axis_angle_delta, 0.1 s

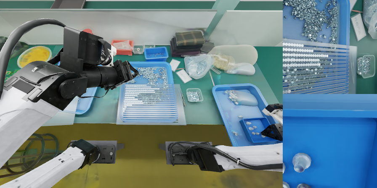R 95 -585 33, 0 1 -100, 9 -100 -1, 21. L 278 52 225, 48 -55 -68, 3 -77 64, 62. Camera 52 2 559, 41 1 -91, 1 -100 0

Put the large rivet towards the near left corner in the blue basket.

right position: 1.6 0.2 4.9; rotation: -0.98 0.22 0.01 6.9; gripper: 2.3
left position: 0.0 0.0 0.0; gripper: 6.2
